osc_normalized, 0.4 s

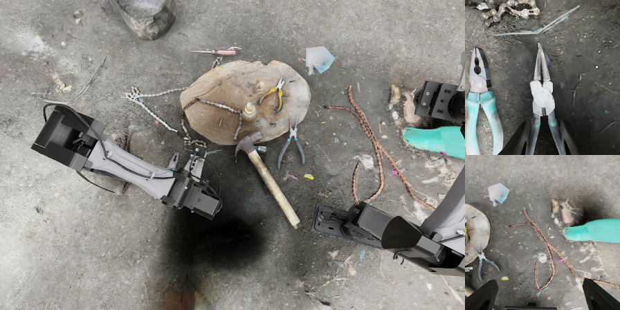R 274 -409 316, 45 2 -89, 3 -100 0, 92. L 4 96 16, 27 1 -96, -5 -100 -2, 34. Camera -97 -49 979, 21 6 -98, 26 -97 0

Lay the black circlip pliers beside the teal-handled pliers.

[0.000, 0.000, 0.000, 0.000, 0.000, 0.000, -1.00, 0.014, -0.012, -0.125, -0.011, 0.002, 0.003, 1.00]
